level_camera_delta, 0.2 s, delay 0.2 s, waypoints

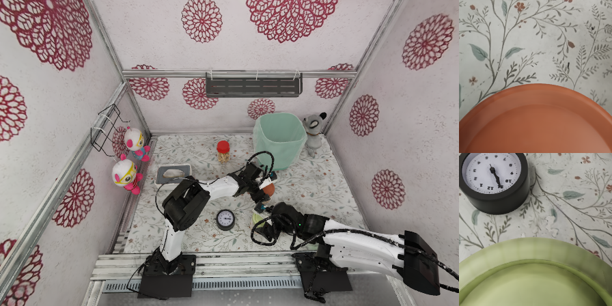R 141 809 282, -57 75 34, 51 0 86, 79. L 171 821 434, 65 74 20, 30 0 -95, 84. Camera 901, 0 78 63, 100 -1 0

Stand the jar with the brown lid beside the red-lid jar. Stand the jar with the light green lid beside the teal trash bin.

R499483500500500500458 L496471498499500502460
